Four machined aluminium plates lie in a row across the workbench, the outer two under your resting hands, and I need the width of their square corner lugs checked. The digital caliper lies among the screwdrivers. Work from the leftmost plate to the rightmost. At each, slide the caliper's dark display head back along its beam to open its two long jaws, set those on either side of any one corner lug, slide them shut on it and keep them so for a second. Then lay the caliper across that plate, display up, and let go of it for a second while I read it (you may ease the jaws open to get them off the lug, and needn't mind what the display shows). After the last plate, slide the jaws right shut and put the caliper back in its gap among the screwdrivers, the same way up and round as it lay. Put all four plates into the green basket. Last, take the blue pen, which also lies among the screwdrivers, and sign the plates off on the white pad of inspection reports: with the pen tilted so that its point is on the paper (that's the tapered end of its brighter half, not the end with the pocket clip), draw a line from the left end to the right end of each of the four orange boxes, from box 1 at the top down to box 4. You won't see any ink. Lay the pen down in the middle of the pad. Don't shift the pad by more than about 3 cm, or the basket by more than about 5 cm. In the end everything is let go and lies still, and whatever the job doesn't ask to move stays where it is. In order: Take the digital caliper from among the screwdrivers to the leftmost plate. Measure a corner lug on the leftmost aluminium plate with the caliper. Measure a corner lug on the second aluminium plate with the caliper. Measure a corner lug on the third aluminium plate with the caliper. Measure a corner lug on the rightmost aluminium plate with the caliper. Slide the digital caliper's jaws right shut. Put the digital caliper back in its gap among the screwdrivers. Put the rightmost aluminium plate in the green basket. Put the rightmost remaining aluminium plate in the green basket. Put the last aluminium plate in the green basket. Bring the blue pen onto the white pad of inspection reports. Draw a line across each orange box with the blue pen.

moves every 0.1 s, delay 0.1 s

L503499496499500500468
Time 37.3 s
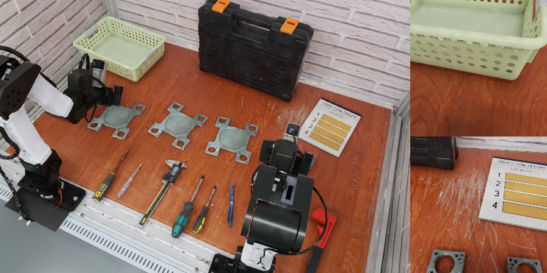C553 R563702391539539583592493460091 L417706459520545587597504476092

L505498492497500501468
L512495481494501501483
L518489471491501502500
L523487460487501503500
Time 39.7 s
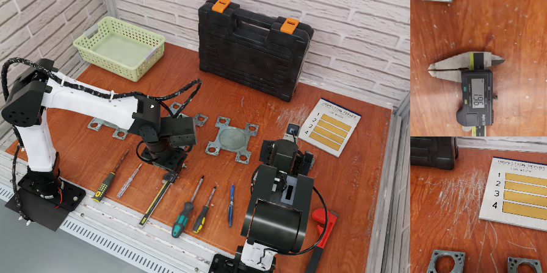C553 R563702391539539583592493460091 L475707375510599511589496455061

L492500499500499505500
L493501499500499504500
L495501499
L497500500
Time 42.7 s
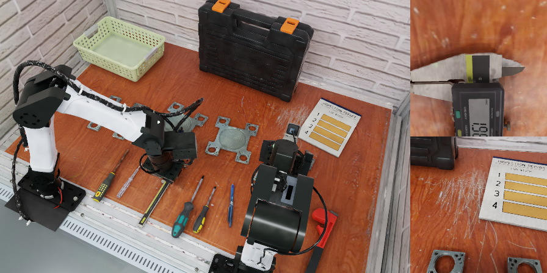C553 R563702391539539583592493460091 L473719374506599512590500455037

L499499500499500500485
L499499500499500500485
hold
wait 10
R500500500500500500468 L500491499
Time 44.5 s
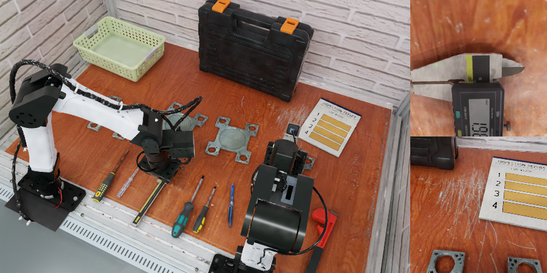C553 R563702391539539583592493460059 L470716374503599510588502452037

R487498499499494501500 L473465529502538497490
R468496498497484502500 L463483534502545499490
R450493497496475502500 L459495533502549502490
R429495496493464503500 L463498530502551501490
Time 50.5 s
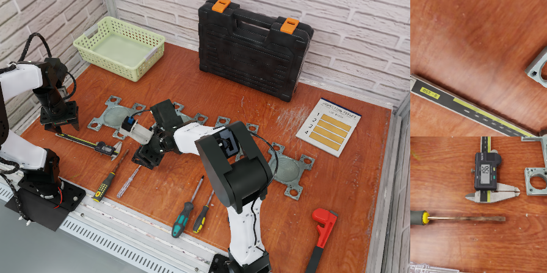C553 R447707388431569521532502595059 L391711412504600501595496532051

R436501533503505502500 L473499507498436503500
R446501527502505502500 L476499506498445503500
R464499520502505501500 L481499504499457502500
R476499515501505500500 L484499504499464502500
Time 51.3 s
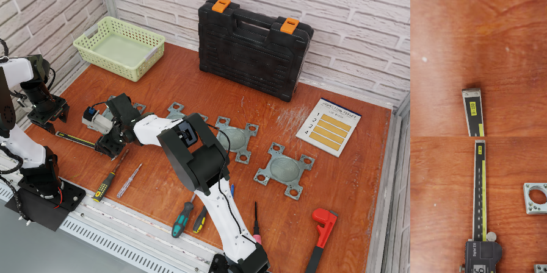C553 R421709399430566526534500594059 L382711414504600500541499591051

R499499504 L494499501500495503500
R499498504 L494499501500496503500
R499499503 L494499501500497503500
L494499501500498503500
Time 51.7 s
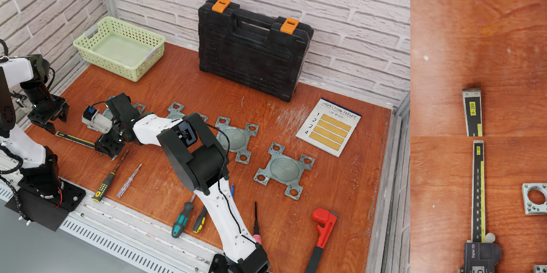C553 R420709400430566526535500594059 L382711415504600500538499592051

L495500500
L497500500
hold
hold
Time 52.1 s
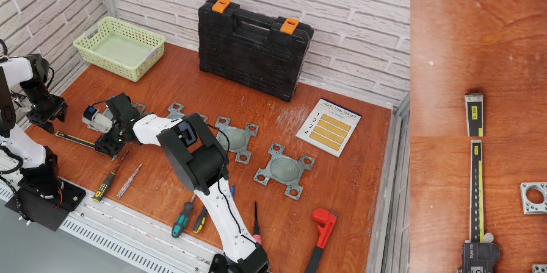C553 R421709400430567527536500593059 L381711415502600500537499593051

hold
hold
R497504502 L500506500500500499487
R493510503 L500511500500500500487
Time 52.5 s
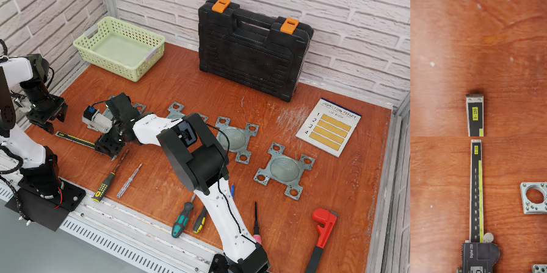C553 R420709400430567527536500593059 L381711415501600500537500593049

R490522504 L499519499500500500492
R489530504 L500526496
R491527503 L500525495
R493518503 L500521497
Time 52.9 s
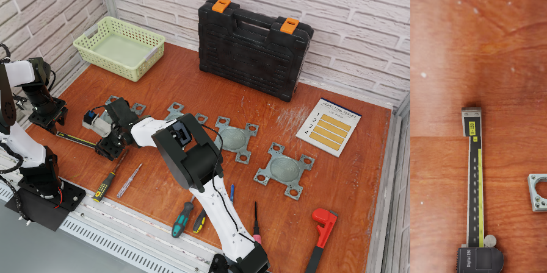C553 R419717401432568525536501593059 L380716415501600500536500593039

R495504504503500503500 L500513499
R496501503502500502500 L500508497
R498501501 L501506495
L501505494
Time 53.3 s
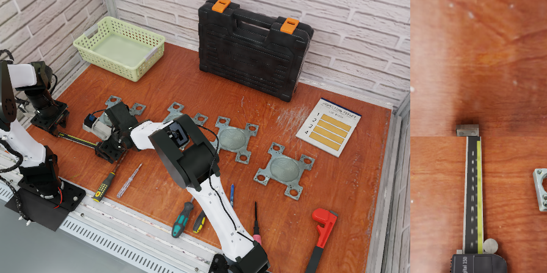C553 R418720401431567526536501593059 L380718416501600501536498593039

L501505493
L501505492
L501504493
L501502496
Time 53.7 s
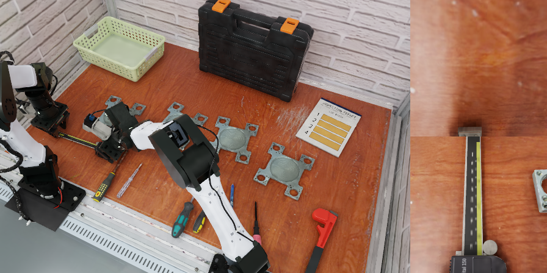C553 R417720402430567526536500593059 L380719415501600500536499593039

hold
R500502498
R500502498
R501502498
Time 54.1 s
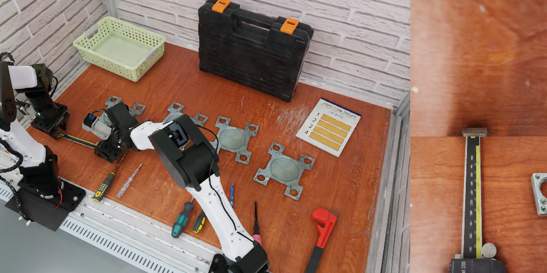C553 R417720402430566527536500593059 L380720415501600500536500593039

R501503498
R502503499
R502503499
R502502499500500500461 L500500500500500500462
R501502499500500500461 L500500500500500499462
R501501500500500500479 L500500500500500500483
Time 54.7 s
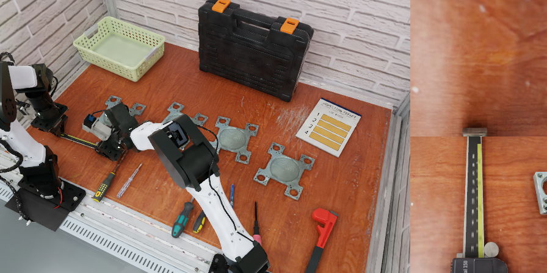C553 R417720402430566527536500593039 L380720415501600500536500593016

R501501500500500500485 L500500500500500500486
R501501500500500500485 L500500500500500500485
R501501500500500500485 L500500500500500500485
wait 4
R496498503 L502497501
R492496506499500501490 L504495502499500501490
R487493510498500502490 L507492503498500502490
R482490514497500503490 L508488503498500503490
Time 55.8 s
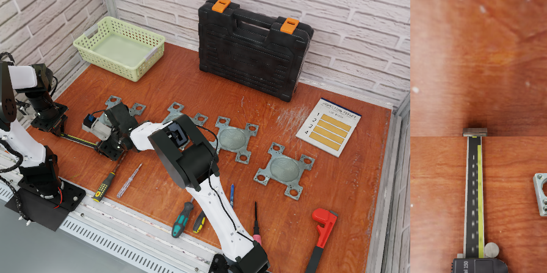C553 R416720402430566527535500593036 L380720415501600500536500593016

R482487514496501503490 L509486503497500503490
R483486512496501503490 L510486501496500503490
R484486510495501502490 L510486500495500502490
R484486510495500502490 L510487499495500502490
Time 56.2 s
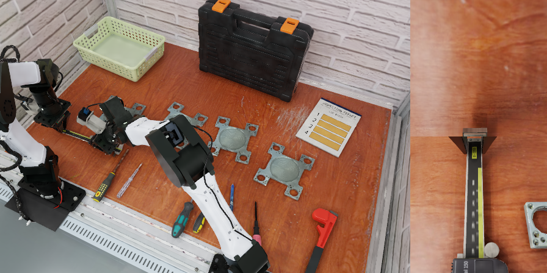C553 R411718407428564527536501593036 L383716417498600500536501593016

R486488507495500502490 L508489498495499502490
R489490505495500502490 L507491496495500502490
R493492501495500501490 L505493495495500501490
R495494500496500501490 L504495496496500500490
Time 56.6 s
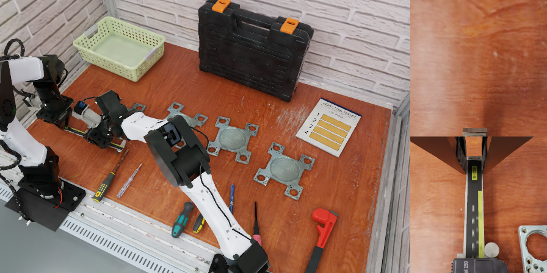C553 R407715410426563525535504593036 L384714417496600498536504593016

R497495500497501500490 L503496497497500500490
R498495500497501500490 L503496497
R498495500 L503496498
R498495500 L503496498
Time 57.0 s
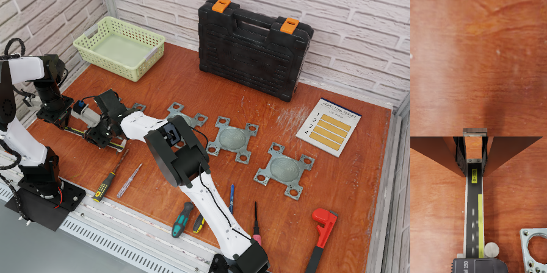C553 R407715410426563524535505594036 L385714417495600497536505593016

R498496501 L503497498
R499498501 L502498499
hold
hold
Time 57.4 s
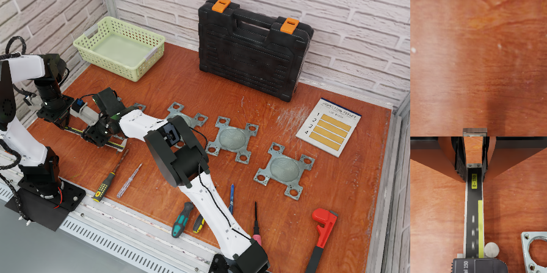C553 R406714410426563524535507593036 L385713417495600495536506593016

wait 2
R500505501 L500505501
R500510501 L499510501
R501515502 L500515501
R501518502 L501518502
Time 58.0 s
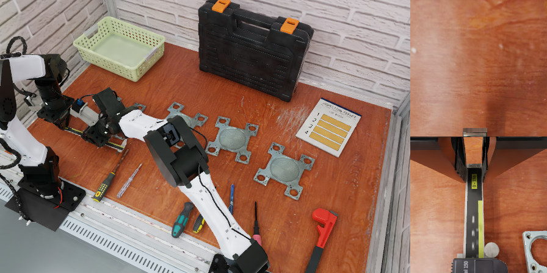C553 R406715410426564523536508593036 L385714417495600494536507593016

R504516503 L500515504
R508512503 L498511506501500501490
R510508504 L497507509
R510507503 L496505511
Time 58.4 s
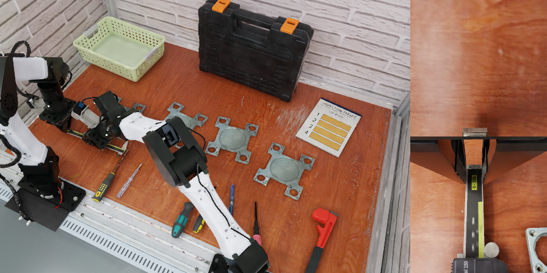C553 R406718410426564523537509593036 L385717417495600493537509592016

R511504505503498500490 L496502513503499500490
R511501506504498500490 L495500515504499500490
R510501505504498499490 L495499514504499500490
R509501504503497499490 L496500511504498500490
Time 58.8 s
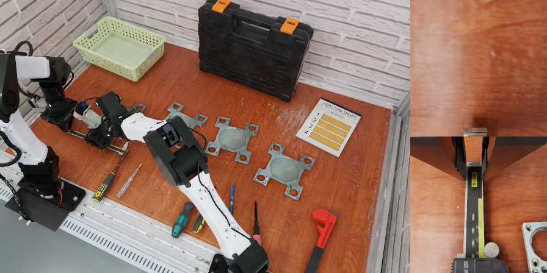C553 R407719410426564523538510592036 L386718418495600492538510592016

R508501503503497499490 L496500510503498500490
R508501502503497499490 L495500509503498500490
R508501502503497499490 L496500509503498500490
R507501501503497499490 L496500508503498500490
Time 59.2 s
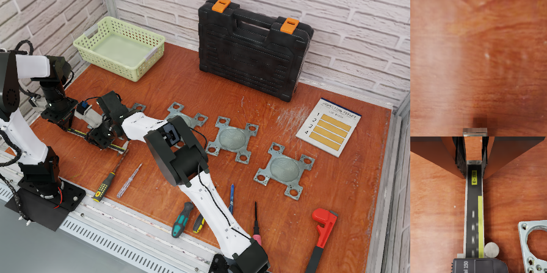C553 R407719411426564523538510592036 L386718419495600492538509592016

R506501501503498499490 L496500507503499500490
R505501500502498499490 L498500505
R504501498 L498500504
R503501497 L499500502
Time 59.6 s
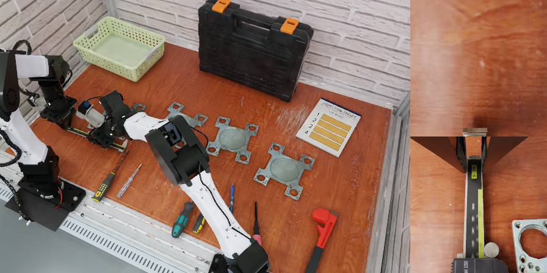C553 R408719412426563524536508593036 L385718420495600494536507593016

R502501496
R501500496
R500500497
R500501497
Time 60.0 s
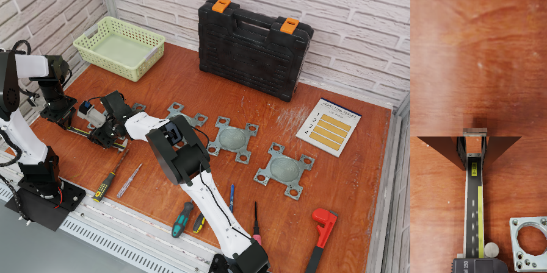C553 R409719412426563524536507593036 L385718420496600494536507593016

R500500497
R500500497
R500500497
R499499498
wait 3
R500500500 L499500500
L498501501
R501500500 L497501501
R503501499 L496501501
R503501499 L495501502
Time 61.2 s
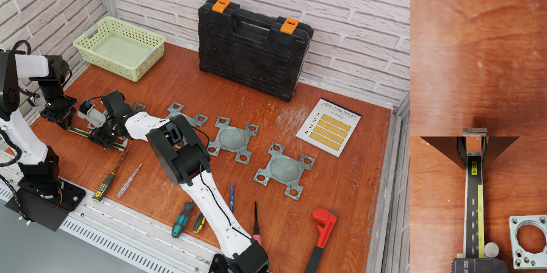C553 R409719412426563524536507593036 L385718420496600494536507593016

R504501498500500501490 L494501502
R504501497 L494501503
R504501497 L494500503
R502501498 L495500503
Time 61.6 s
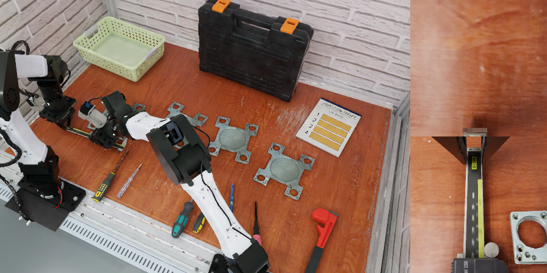C553 R410719411426563523536507593036 L384718420496600494536507593016

L496500504
L496500504
L497500504
L497499504
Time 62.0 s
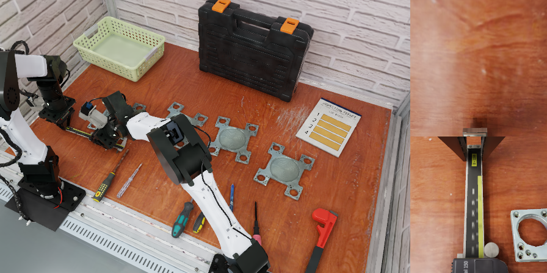C553 R411719411426563523535507593037 L384718420496600494536507593016

L497499504
L497499504
L497500504
L497500503
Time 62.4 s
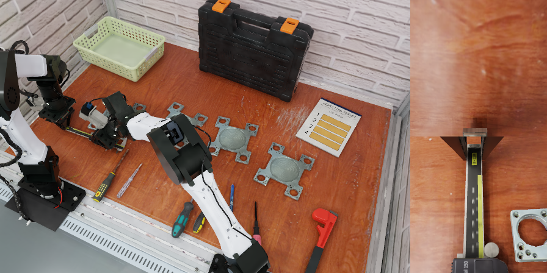C553 R411719411426563523536507593037 L384718420496600493536508593016

L497500502
L497500502
L497500502
L497500502
L497500502
L497500502
L497500502
L497500502
L497500502
L497500502
L497500502
L497501501
L497501502
L497500502
L498500502
L498500502
R497501499 L501501499501500500490
R494500500 L504501497
R492500501 L506501496
R492500503 L507501495
R491499505 L509501495
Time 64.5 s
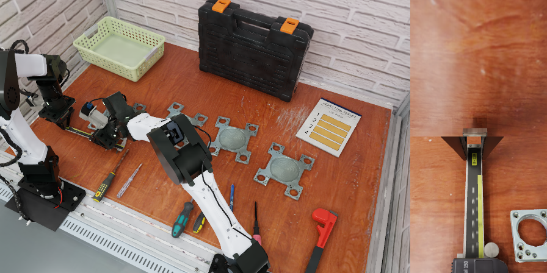C553 R411719411426563524536507593037 L384718420496600493536508593016

R490500505 L509501494
R490500504 L509501494
R490500503 L509501493
R490492503502501500490 L509493492
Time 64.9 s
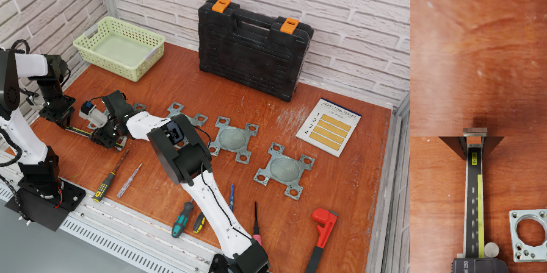C553 R411719411426564523536508593037 L383718421495600494536507593016

R490484503 L509486492501499497490
R493474508503503499490 L512475499502501496490
R496465512504505498490 L516467506503504495490
R502471521504510498490 L524473517501508493490
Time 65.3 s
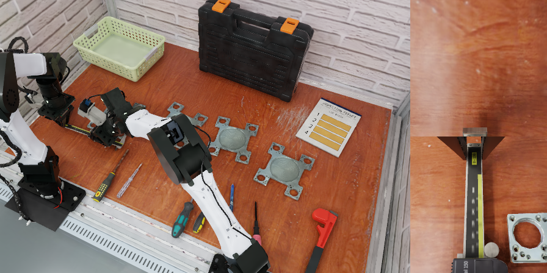C553 R410716413427563524536506593037 L383715422493600497536506593016

R509480526503513497490 L531484524500511493490
R513490529501515497490 L537496528498513492490
R514497530500515497490 L539503529497514492490
R514500531501515498490 L538504530498514493490
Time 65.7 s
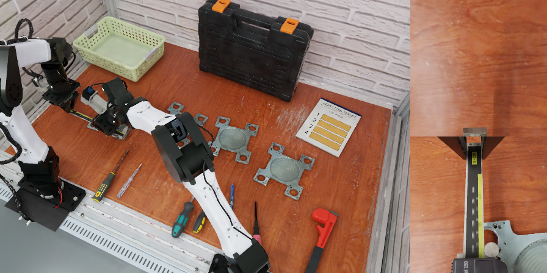C553 R414710420431564533546503589036 L388709433495600499547503588016

R512501535503515499490 L536503531499514494490
R512501535503515499490 L536504531499514494490
R512501536503515499490 L536503531499514495490
R509501530503513499490 L532503522498512495490
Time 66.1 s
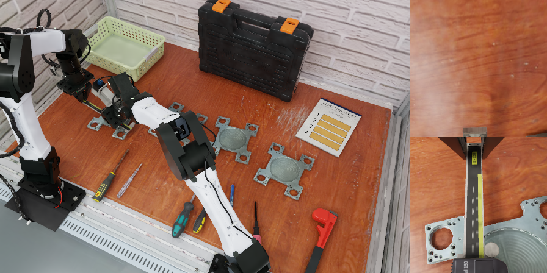C553 R420711429438566543558502581036 L396711446497600500559502581016

R507500524502511499490 L528502514498509495490
R501500514502507500490 L520502502498506495490
R498499509502505500490 L516501496497503496490
R497499507502504500490 L514501493497502496490
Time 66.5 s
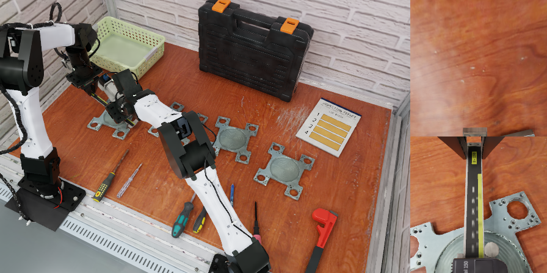C553 R423711435442566548565501576036 L400711453498600501565500576016

R497499507502504500490 L514501492497502496490
R497499507502503500490 L513501492497502496490
R497499507502503500490 L513501492497502496490
R496499506502503501490 L513501493497502496490
